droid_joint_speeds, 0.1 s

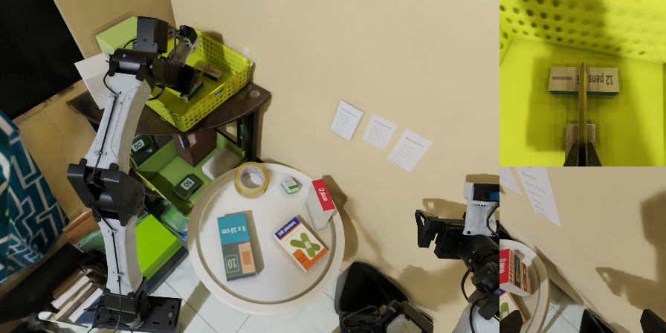R joints -42 38 64 -68 -35 -27, 188 -347 394, 83 2 -55, 2 -100 0, 95. L joints -5 123 139 -63 15 14, 539 220 390, 64 -31 -70, -43 -90 0, 8. Camera -83 31 960, 53 3 -84, 7 -100 1

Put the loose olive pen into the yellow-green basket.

[0.00, 0.00, 0.00, 0.00, 0.00, 0.00, 0.00, 0.00, 0.01, 0.02, -0.02, 0.00, -0.01, 0.99]
